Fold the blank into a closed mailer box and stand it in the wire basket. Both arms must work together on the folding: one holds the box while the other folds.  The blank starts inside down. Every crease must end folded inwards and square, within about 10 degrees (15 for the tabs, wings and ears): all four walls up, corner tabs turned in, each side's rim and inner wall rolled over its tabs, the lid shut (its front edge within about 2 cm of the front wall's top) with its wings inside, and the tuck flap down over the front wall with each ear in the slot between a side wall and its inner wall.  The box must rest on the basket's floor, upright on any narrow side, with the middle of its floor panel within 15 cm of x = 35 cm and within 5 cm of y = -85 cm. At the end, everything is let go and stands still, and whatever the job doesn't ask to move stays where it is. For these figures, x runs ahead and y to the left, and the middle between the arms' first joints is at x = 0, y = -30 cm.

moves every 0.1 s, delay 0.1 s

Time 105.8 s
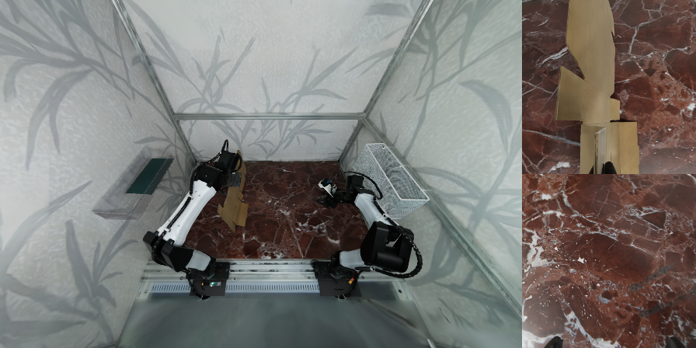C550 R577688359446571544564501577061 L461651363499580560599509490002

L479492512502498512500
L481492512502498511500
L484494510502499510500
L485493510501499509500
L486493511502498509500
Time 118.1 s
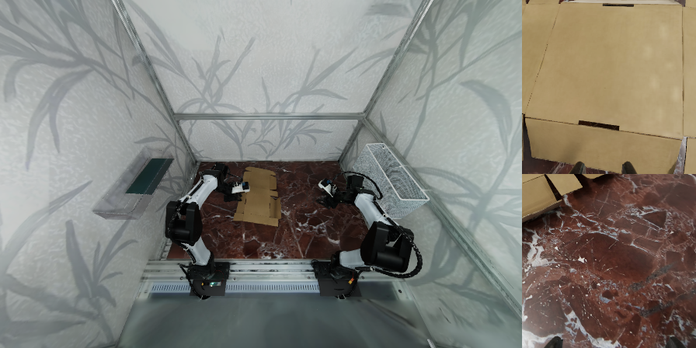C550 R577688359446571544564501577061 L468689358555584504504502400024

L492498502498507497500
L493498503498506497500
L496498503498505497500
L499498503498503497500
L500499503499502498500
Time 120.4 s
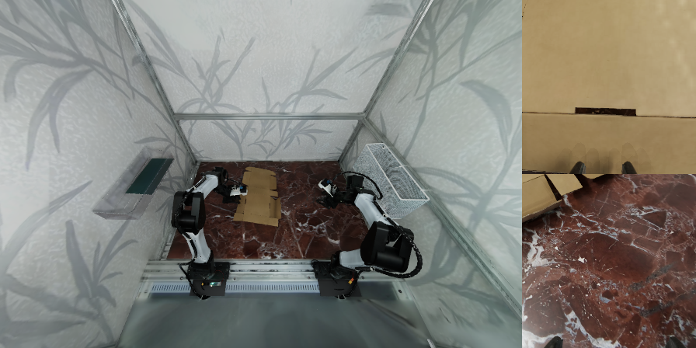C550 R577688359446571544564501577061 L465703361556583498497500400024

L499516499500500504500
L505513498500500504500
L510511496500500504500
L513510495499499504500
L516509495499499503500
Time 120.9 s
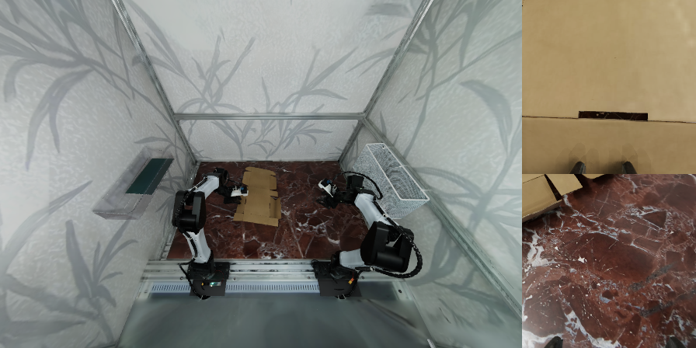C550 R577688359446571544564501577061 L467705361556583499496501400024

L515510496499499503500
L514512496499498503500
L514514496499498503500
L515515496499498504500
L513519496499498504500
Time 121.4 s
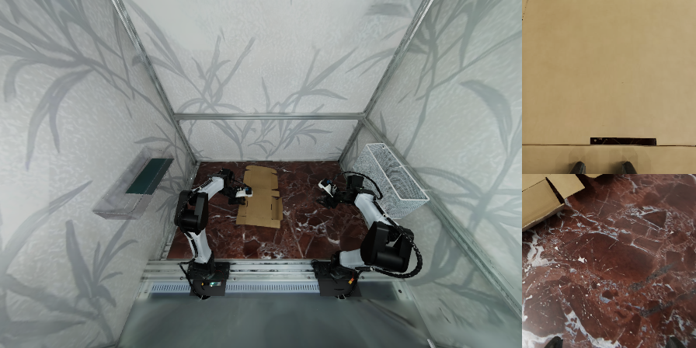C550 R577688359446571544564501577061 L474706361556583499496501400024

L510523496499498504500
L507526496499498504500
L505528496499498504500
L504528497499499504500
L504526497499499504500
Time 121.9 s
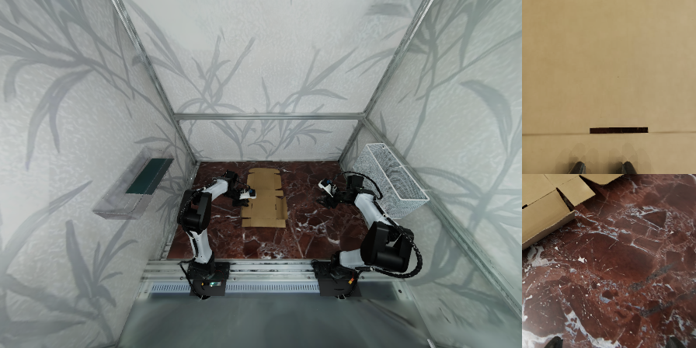C550 R577688359446571544564501577061 L477711360556583499496501400024

L503522497499499504500
L502517497500499504500
L502516496500498504500
L502517496500499504500
L502518496499499504500
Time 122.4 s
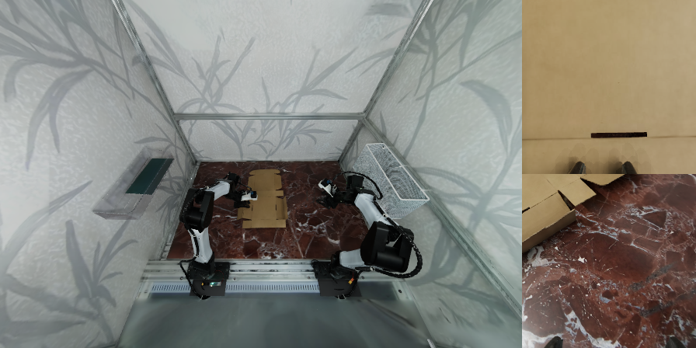C550 R577688359446571544564501577061 L478715361556583499497501400024

L503519496499499504500
L501516495499499504500
L500513495499499504500
L499511495499499504500
L499511495499499504500
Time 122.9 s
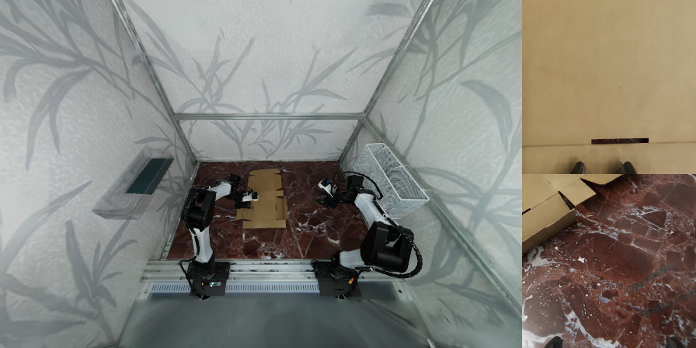C550 R577688359446571544564501577061 L479717361556583499497501400024

L499511495499499505500
L499511495499499505500
L499510495499499504500
L498507496499499503500
L497505497
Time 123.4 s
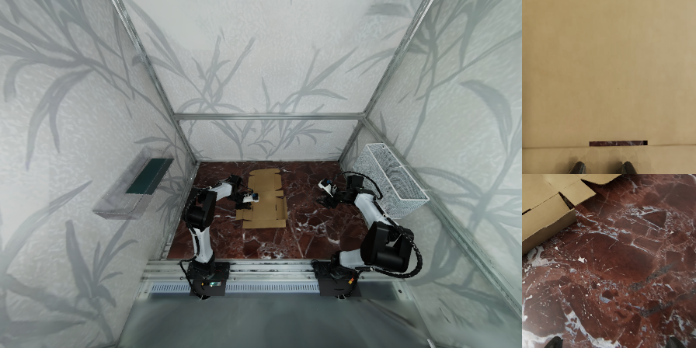C550 R577688359446571544564501577061 L480719360554584500497501400024

L498503497
L498502497
L498501498
L499501498
L499501498
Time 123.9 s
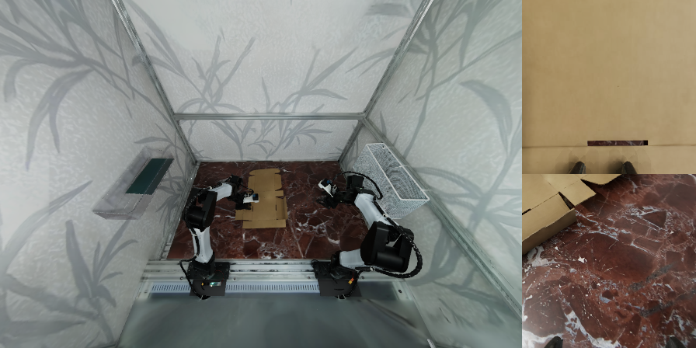C550 R577688359446571544564501577061 L479719360553585500497501400024

L499501498
L499501498
L499501498
hold
hold
L498488499
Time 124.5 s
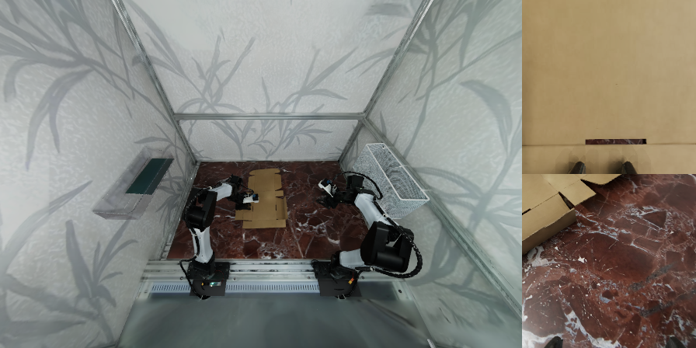C550 R577688359446571544564501577061 L479720360553585499498501400024

L496475499
L501462499500499496500
L508449501503499492500
L517437505506498485500
L525430507508496479500
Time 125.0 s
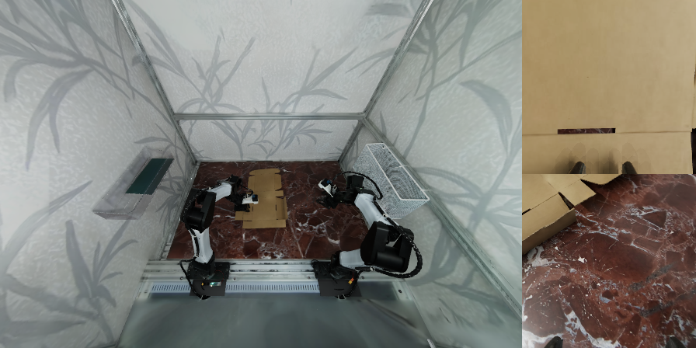C550 R577688359446571544564501577061 L478715355552585493499493400024

L523442508508497481500
L519457509507499485500
L514470509506500489500
L511475509506500491500
L510475510507500491500
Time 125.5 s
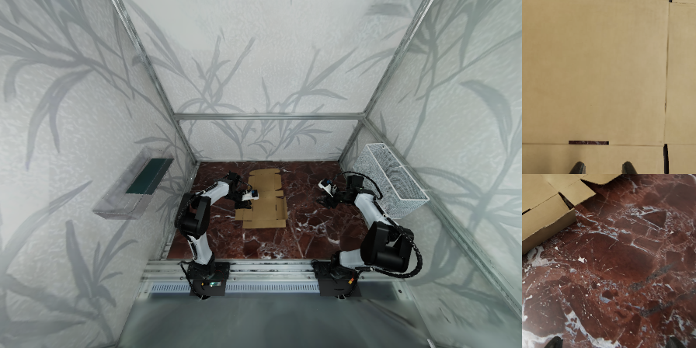C550 R577688359446571544564501577061 L481706354560580496502494400024

L510476511507501492500
L509477510507501493500
L507481509507501495500
L504488506505500497500
L501496504
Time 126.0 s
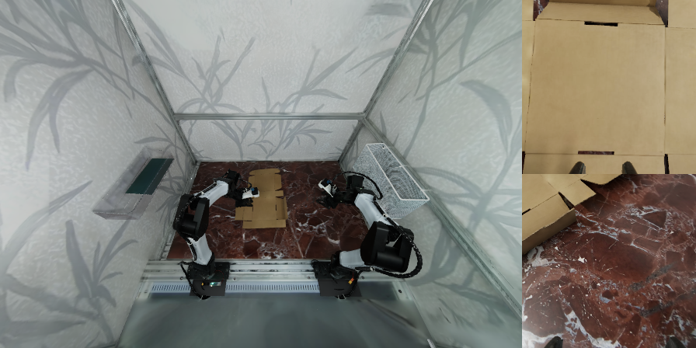C550 R577688359446571544564501577061 L484700356565576500501499400024

L500500503
L499502501
L500502501
L499502501
L499502500
L499503500
L499503500
L499502500
L499502500
L499503500
L499502500
L499502500
L499502500
L499502500
L500502500
R492502505495503502495 L502517500499500500531
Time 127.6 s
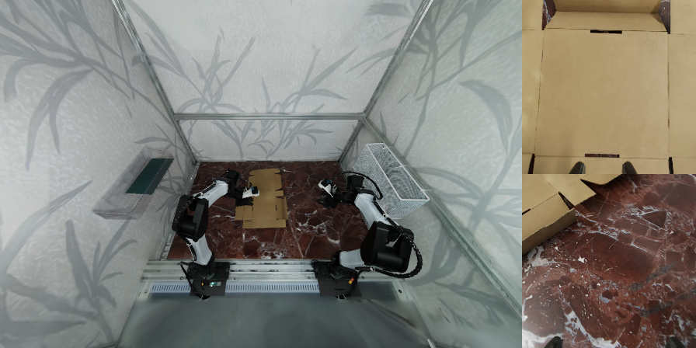C550 R577688359446571544564501577061 L484700357566575501501500400024

R484503510490507503495 L504532500499500500531
R481505513488509503490 L505540500499500500517
R477506518485512504490 L503540497
R477507522483515504490 L504532498
R474508525480517505490 L503526499
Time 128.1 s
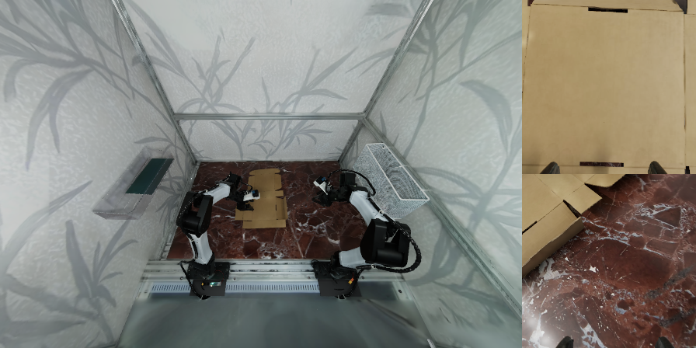C550 R568690362445575536570518569043 L485711358566575500502499400055

R473508527480518505490 L502525499
R473509526479520505490 L501524497
R472509524478520504494 L501523496
R471510523478520504500 L500521495
R471510522477519505500 L500520495
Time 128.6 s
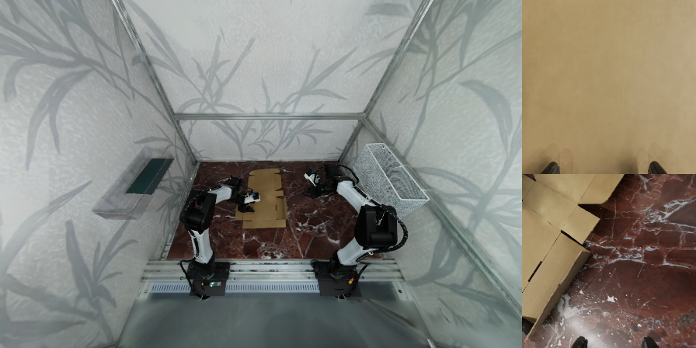C550 R557692370446579528579536550031 L485717359566575501502500400055

R471512521477519505500 L500517494
R471512520476519505500 L500514494
R480510513482515503500 L500511493
R481509511484513502500 L500509493
R482509510485512502500 L499509492
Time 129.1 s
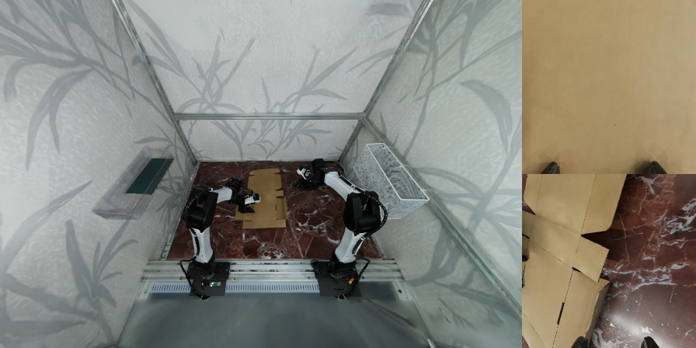C550 R547694377445581518583551522031 L485719359566575502502501400055

R480509513485511502500 L499509491
R485510508489508501500 L499509491
R487509505490507501500 L499509491
R488508505491506501500 L499509491498501502500
R487507508492505501500 L498509491497501502500
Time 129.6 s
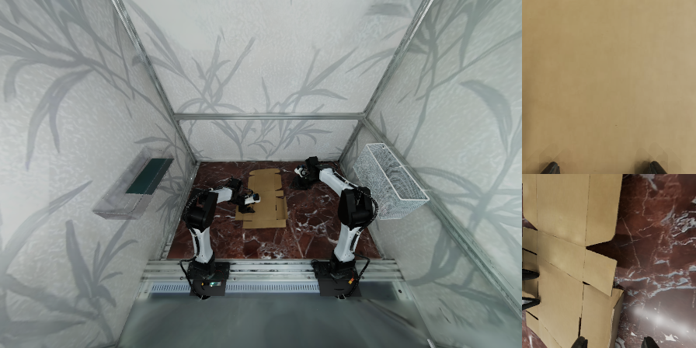C550 R543696380445582514583555509031 L486720359567574502502502400055

R486508507492504501500 L498509492497501502500
R487508505492504502500 L498509492497501502500
R487508504492504502500 L498508491497501502500
R487507505493504502500 L498508491497501502500
R488506504494502502500 L498509492497501502500
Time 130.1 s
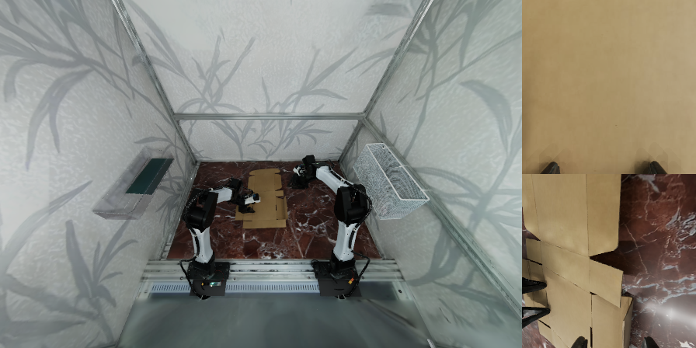C550 R539697383444582511583556499031 L486720359567574502502502400055

R490505502496501501500 L498509491497501502500
R492505501497500501500 L498509492497501502500
R493505500 L498509492497500502500
R493505501 L498508492497501502500
R493505501 L498509491497501502500
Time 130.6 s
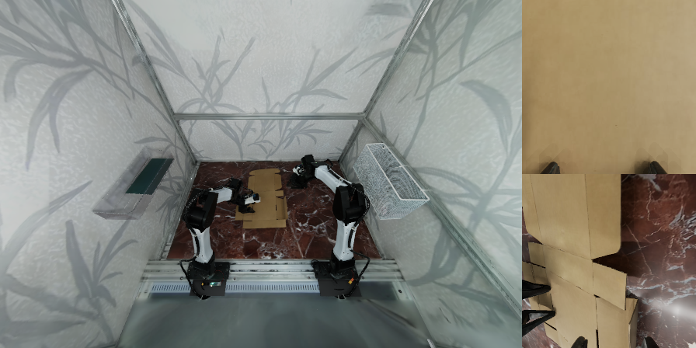C550 R539697383444582510582557497031 L486720359567574502502502400055

R494505501 L498509492498501502500
R496504500 L498508492497501502500
R498501501 L498509491497501502500
L498509492497501502500
L498509492497501502500
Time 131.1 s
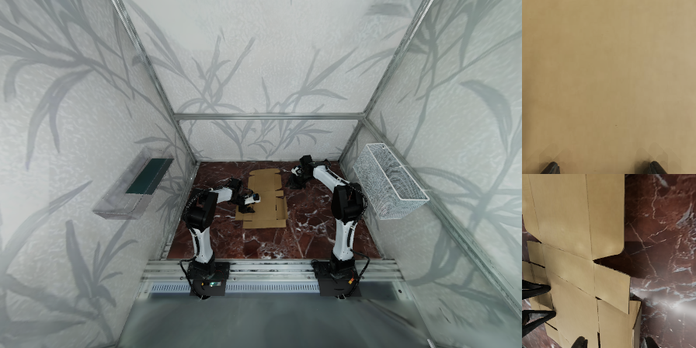C550 R537698383443582509582557497031 L486720359567574502502502400055

L498508492497501502500
L498509491497500502500
L498509491497500502500
R497512500496497500500 L498509492498501502500
R494523501492494500500 L498509492498501502500
R492533500488491500500 L498509491497501503500
R492537496486490500500 L498508492497501503500
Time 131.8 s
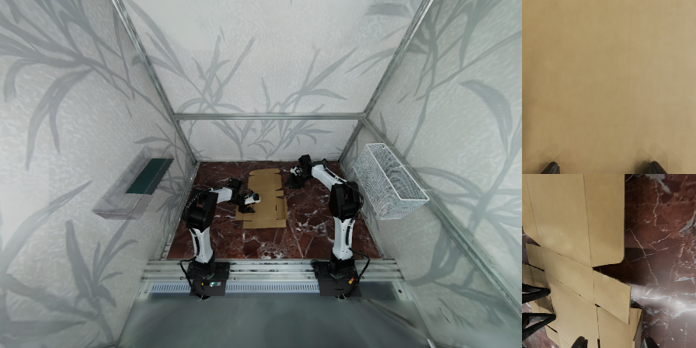C550 R536704385443582503582557496031 L486720359567574503502501400055

R493529492490492500500 L498508492498501502500
R494519490495494500500 L498508492498501502500
R494512491498496500500 L498508492498501502500
R494512494500497501500 L498509491497501503500
R491512495 L498509491497501503500
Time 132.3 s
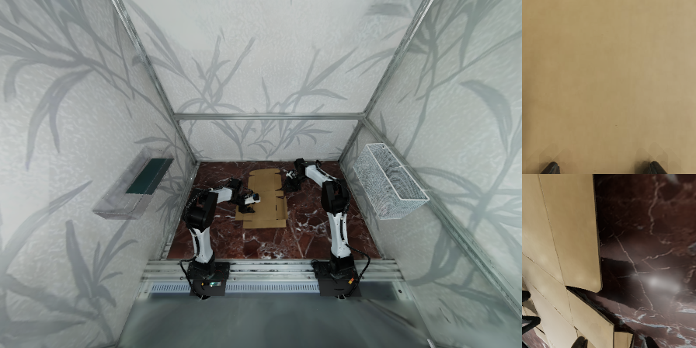C550 R532712385443582493582557496031 L486720359567574503502501400055

R488511495 L498509492498501503500
R485508496 L498509492498501502500
R483505496 L498508492498501502500
R489504497 L498509492498501503500
R495503500 L498509491497501503500
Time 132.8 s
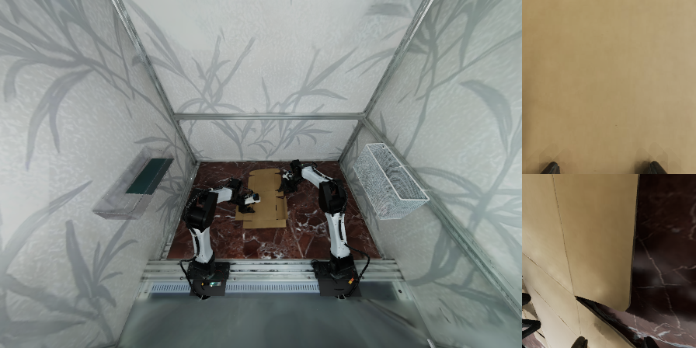C550 R527714383443582491582557498031 L486720359567574503502501400055

R500494502 L498509491497501503500
R501487502 L498508492498501502500
R498483501499501493500 L498508492498501502500
R495482500499500486500 L498508492498501503500
R494488498498500479500 L498509491498501503500
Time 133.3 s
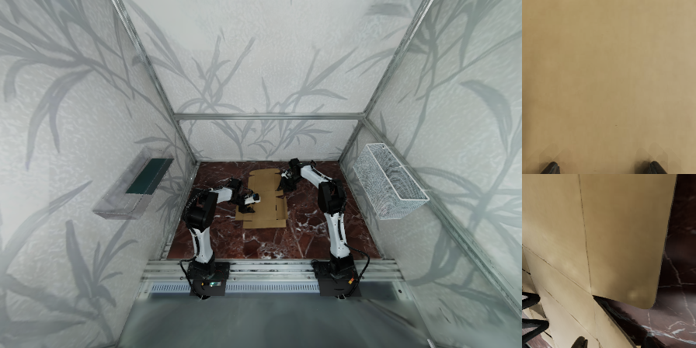C550 R525709386445583493583555498031 L486720359567574503502501400055

R496498493497501475500 L498509491497501502500
R503506489495502472500 L498509492498501502500
R509509489494503470500 L498509492498501503500
R514508492495503476500 L498509491498501503500
R516510491493502486500 L498509491497501502500
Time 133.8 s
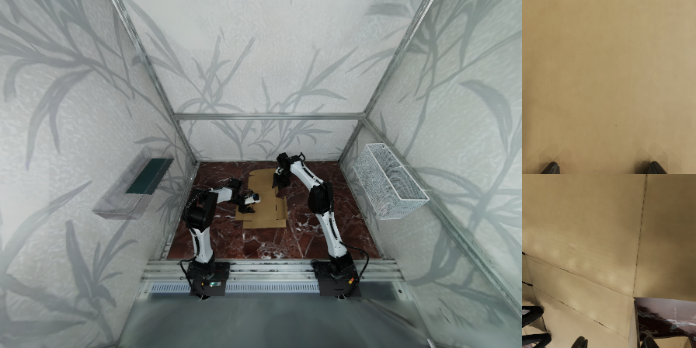C550 R518706386468594493595533500031 L486720359567574503502501400055

R518512488489501495500 L498509492498501502500
R514512491488500501500 L498508492498501503500
R510512495489499505500 L498509491498501503500
R509508496491499504500 L498508492498501502500
R508503495494499502500 L498509491497501503500
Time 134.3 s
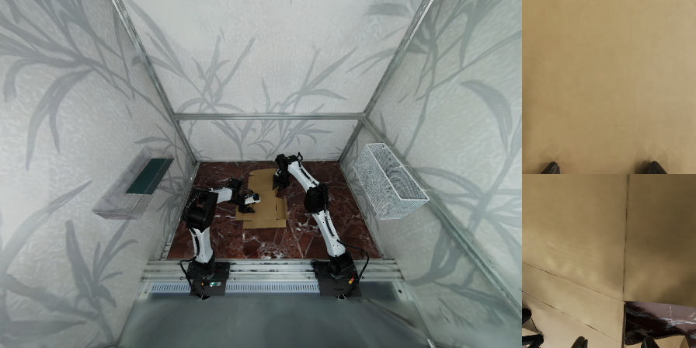C550 R520710385466593484594534496031 L486720359567574503502501400055

R506500494496499500500 L498509492498501503500
R506499494 L498508492498501502500
R506499496 L498509491497501503500
R506500497 L498509491498501503500
R506500498 L498508492498501502500
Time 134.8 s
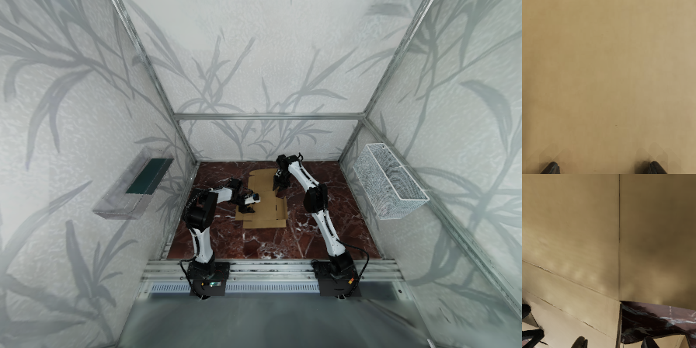C550 R520710384465592482594535496031 L486720359567574503502501400055

R505502499 L498509492498501503500
R504502500 L498509492498501503500
R503502500 L498509491497501503500
R502502499 L498508492498501502500
L498508491498501502500
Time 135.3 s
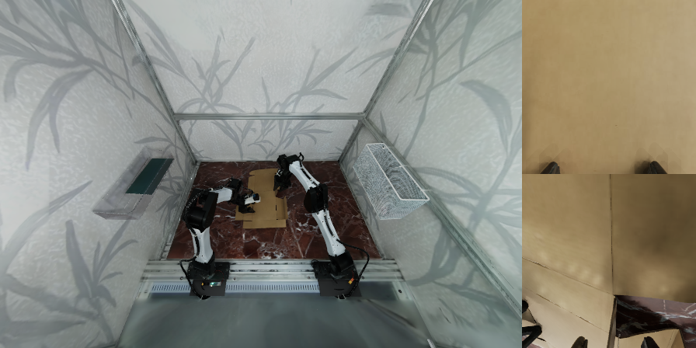C550 R521709383466592481594534496031 L486720359567574503502501400055

L498509492498501503500
R500500501501500500495 L498509492498501503500
R500499502501500501495 L498509492497501503500
R499499502501500501490 L498509491497501503500
R499496503502500501490 L498509491498501503500
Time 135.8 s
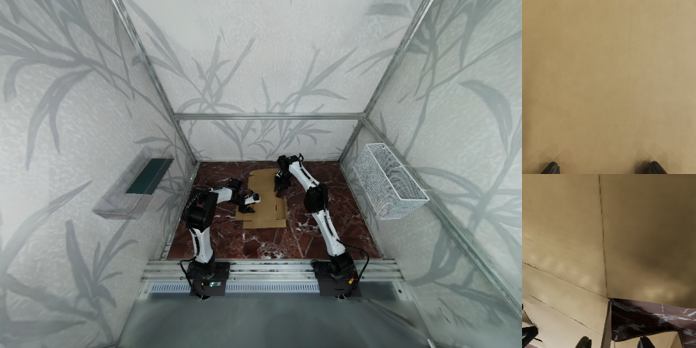C550 R521711383466592480594534496021 L486720359567574503502501400055

R499496502502500501490 L498508492498501503500
R499496501501500500491 L498509492498501503500
R500496500501500500493 L498509492498501503500
R499493501501500501495 L498509492498501503500
R500494501501500500495 L498509492498501503500
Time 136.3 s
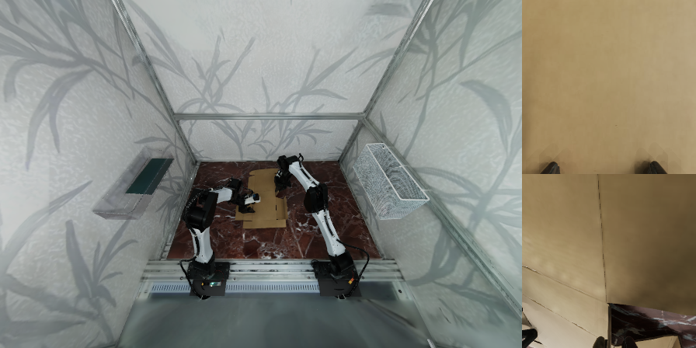C550 R521711383466592480594534496004 L486720359567574503502502400055

R500495501 L498508492498501503500
R501496501 L498509492498501503500
R501498501 L497509491497501503500
L497509491497501503500
L497509492497500503500
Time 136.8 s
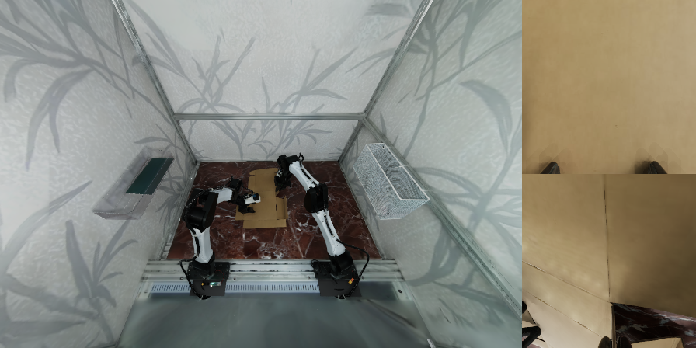C550 R521710383465592480594535496002 L486719359567574503502502400055

L497509492498500503500
L497508493498500503500
L497508493498500503500
L497508493498500503500
L497508493498500503500
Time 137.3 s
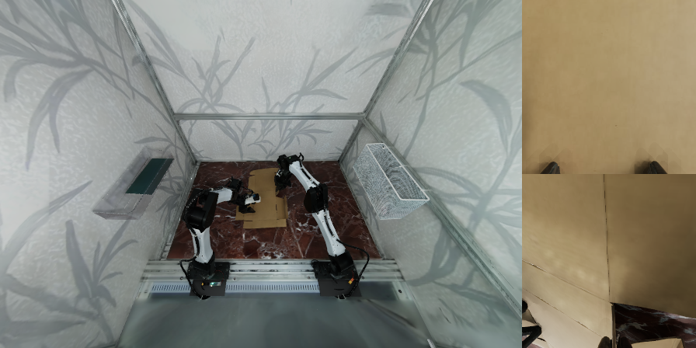C550 R521710383466592480594534496002 L486719359568573503502502400055

L496508493498500503500
L496508493498500503500
R499498498508499498500 L496508493498501504500
R498496497515498496500 L496508493498501504500
R497491496522497494500 L496508493497500504500
R491483501529495495500 L495507494498500503500
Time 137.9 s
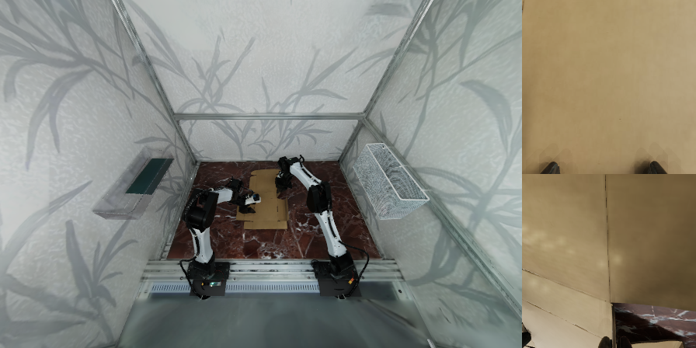C550 R524711381470594486595530497002 L487720359568574502502502400055

R489485502531494494500 L495507495498500503500
R491489502530495494500 L495507495498500503500
R491493501528496494500 L495507495498500503500
R492494500528497494500 L495507495498500503500
R492495498528498494500 L495507495498500503500
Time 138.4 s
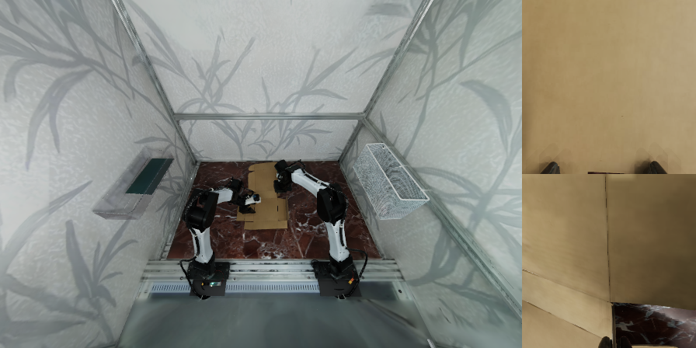C550 R522707379479596519597519512002 L487720358568574502501501400055

R492495497528498494500 L496506495498500503500
R492496496528499494500 L495506495498500503500
R492496495527499494500 L495506495498500503500
R492497495527500495500 L496506495498500503500
R492497494527500496500 L496506495498500503500
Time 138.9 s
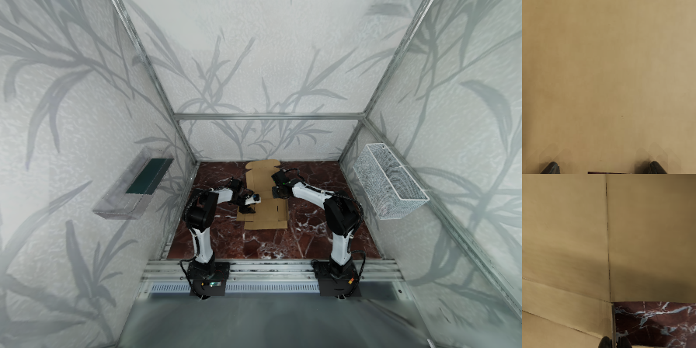C550 R522706376488586549598504517002 L487720358568574502501501400055

R493498493528500496500 L495506495498500503500
R492497493528500496500 L495506495498500503500
R492497493528500496500 L495506496498500503500
R492497492528499496500 L496506495498500502500
R493498492529499497500 L496506495498500503500
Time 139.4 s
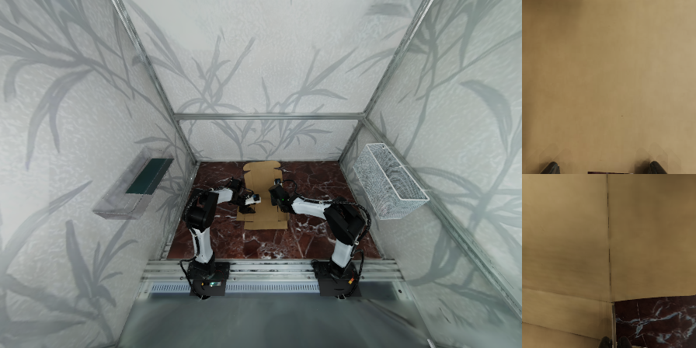C550 R521706374495566575599493513002 L487720358568574502501501400055

R493498492529499497500 L496506495498500502500
R493497494521499498500 L496506496498500502500
R493499495520500498500 L496506496498500503500
R493501495521500499500 L496506496498500503500
R494502495519500500500 L495506496498500503500
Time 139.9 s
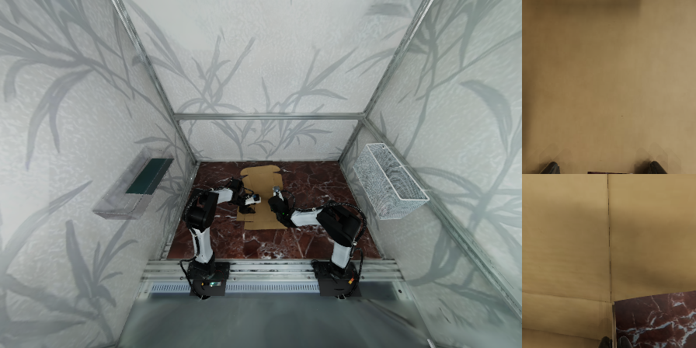C550 R521706371498543590598485509002 L487720358568574502501501400055

R495502494520500500500 L496506496498500503500
R495502492522499500500 L496506496498500503500
R495502492519499500500 L496506496498500502500
R496499493513498499500 L495506496498500502500
R496497494507497498500 L496506496498500503500
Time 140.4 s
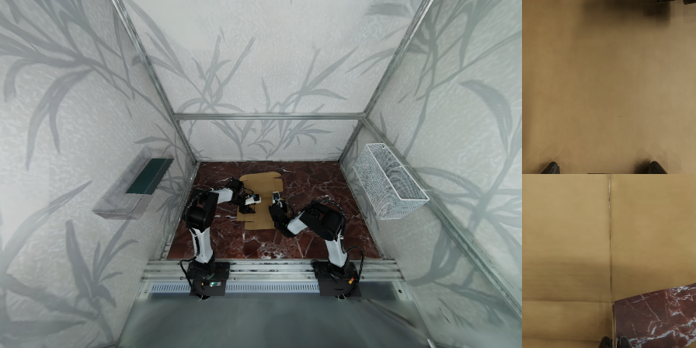C550 R520707370501522597599484503002 L487720358568573502501501400055

R496498495504497498500 L496506496498500503500
R496500495503497499500 L496506496498500503500
R496501495502498500500 L495507495498500503500
R497501495 L495507495498500503500
R497501496 L496507495498500503500
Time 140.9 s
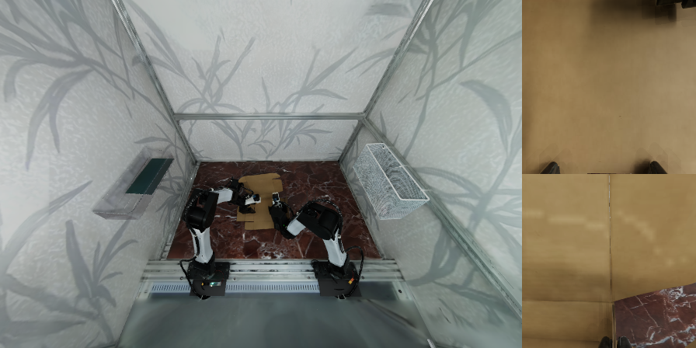C550 R520706370500519598598482503002 L487720358568573502501502400055

R497502496 L495507496498500503500
R496502497 L495507496498499503500
R496502498 L495507496497499503500
R497502498 L495507496497499503500
R497502499 L495507496498499503500
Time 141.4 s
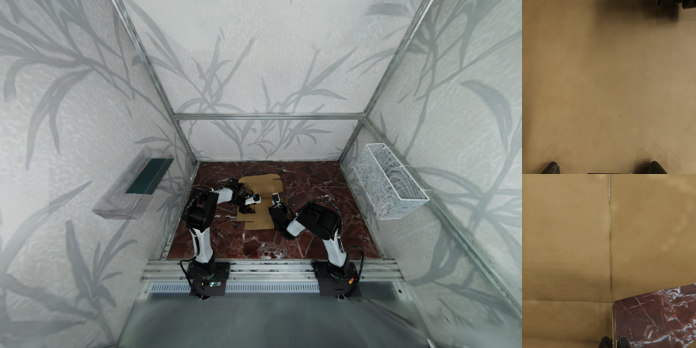C550 R520706370501518598598481503002 L487720358568573502500502400055

R497502499 L495507496497499503500
R498502499 L495507496497499503500
R498502499 L495507496498499503500
R498502499 L495507496498499503500
R498501499 L495507496498499503500
R498501499 L495507496498499503500
R498501500 L495507497498499503500
R498501500 L495507497498499503500
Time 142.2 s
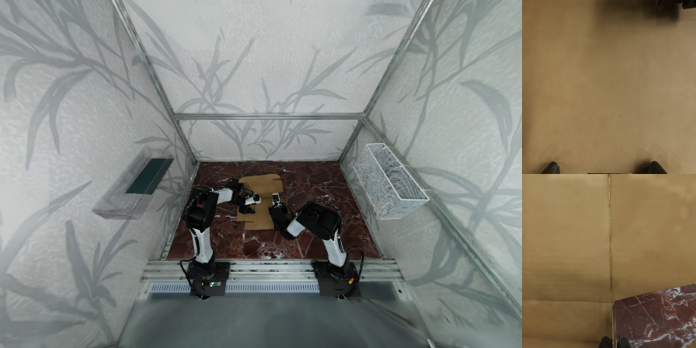C550 R520706369501519598598482503002 L487720358568573502500502400055

R498501500 L495507497498499503500
R498501500 L495507497498499503500
R498501500 L495507497498499503500
R498500500 L495507496498499503500
R498501500 L495507497498499503500
R499501500500498500535 L495507497498499503500
R501500500500498500535 L495507497498499503500
R505499501501501499521 L496506497498499503500
R515497505502506499500 L496506497498499503500
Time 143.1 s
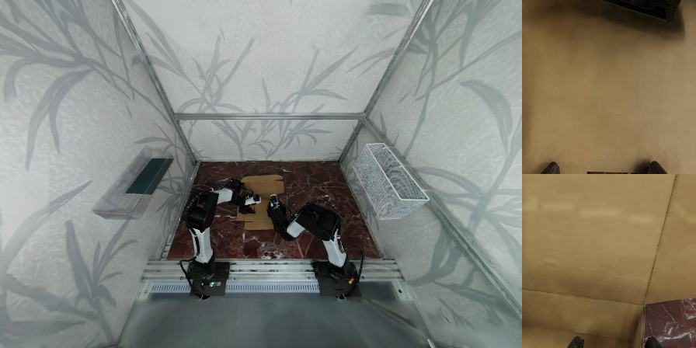C550 R515708367491521597598483512036 L487720358568573502501502400055

R518485500501506498500 L496506497498499503500
R519475494500505496500 L496506497498499503500
R519464489500504495500 L496506497498499503500
R517454488501504495500 L496506497498499503500
R517467481498501490500 L496506497498499503500
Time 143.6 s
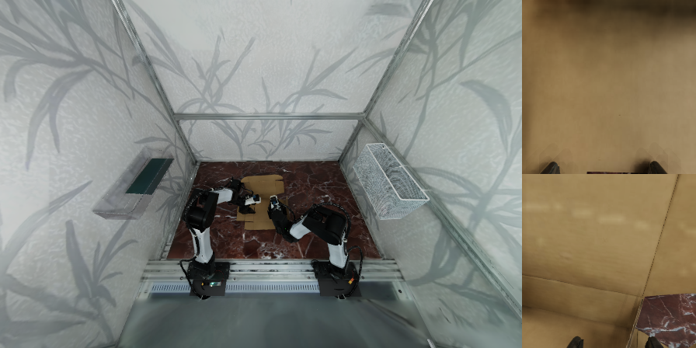C550 R515701362487523596597481518036 L487720358568573502501502400055

R519485473495498484500 L496506497498499503500
R520499466492496479500 L496506497498499503500
R519504464491494476500 L496506497498499503500
R518503465491494476500 L496506497498499503500
R519503466492493476500 L496506497498499503500
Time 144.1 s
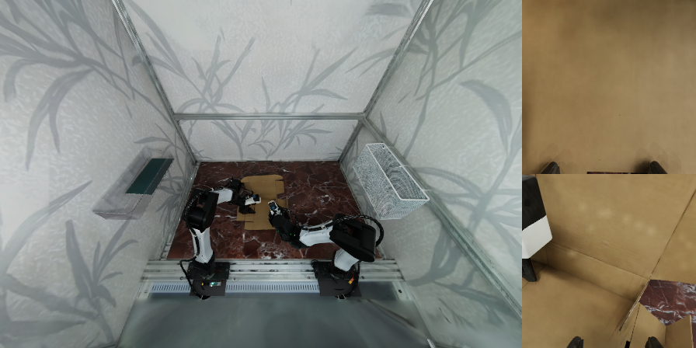C550 R514697346476536590587467537036 L487720358568573502501502400055

R520505465492493476500 L496506497498499503500
R522506465492493475500 L496506497498499503500
R522504480495498480500 L496506497498499503500
R521501484497499482500 L496506497498499503500
R518497488498500485500 L496506497498499503500
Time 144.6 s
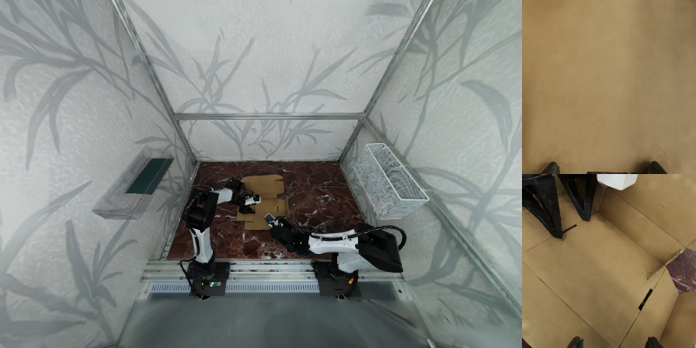C550 R516702329472556578566453558036 L487720358568573502501502400055

R513491487499499488500 L496506497498499503500
R511486496501502493500 L496506497498499503500
R511486500502503494500 L496506497498499503500
R511486501502503495500 L496506497498499503500
R509485501503503496500 L496506497498499503500
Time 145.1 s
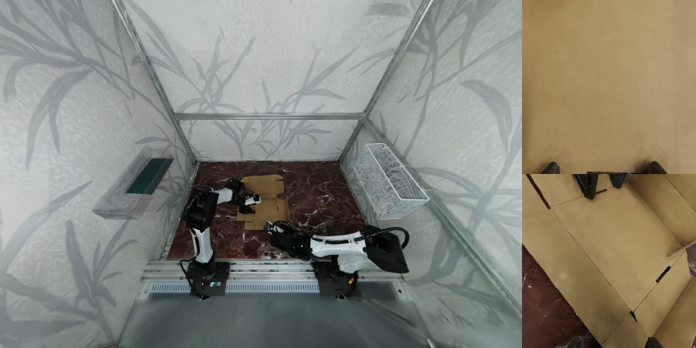C550 R517704322473564572555450566036 L487720358568573502501502400055

R507483502503504497500 L496506497498499503500
R507483504504504498500 L496506497498499503500
R507483505504504498500 L496506497498499503500
R507484505504504498500 L496506497498499503500
R506483506504504499500 L496506497498499503500
